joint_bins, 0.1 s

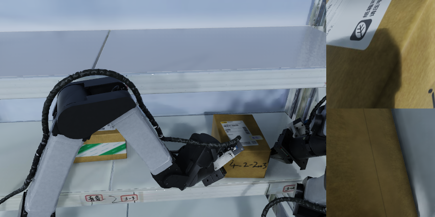R joints -30 52 23 -38 -42 9, 211 -301 73, 59 44 -68, -27 -68 -68, 0. L joints -74 118 54 36 -31 25, 220 -148 55, 70 -59 -40, -69 -43 -58, 0. Camera -346 50 573, 86 -6 -51, -7 -100 0

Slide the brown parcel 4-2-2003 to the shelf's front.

133 126 132 127 139 131 0 130 124 123 126 123 127 0
